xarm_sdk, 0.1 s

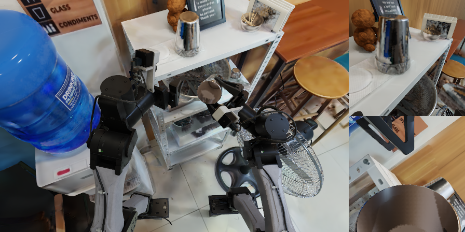R 257 -66 5, 61 74 29, 27 -54 80, 63. L 279 57 56, 81 -57 -12, -57 -82 10, 89. Camera -83 47 458, 50 0 -87, -5 -100 -2
right.set_servo_cartesian([257.5, -65.9, 5.2, 69.9, -31.6, 151.4])
right.set_gripper_position(581)
left.set_servo_cartesian([278.7, 57.3, 56.3, 138.6, -81.1, 6.4])
left.set_gripper_position(821)

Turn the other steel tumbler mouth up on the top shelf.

right.set_servo_cartesian([268.5, -88.2, 15.1, 68.8, -48.3, 151.0])
right.set_gripper_position(200)
left.set_servo_cartesian([298.5, 58.3, 74.7, 86.4, -86.4, 63.5])
left.set_gripper_position(829)
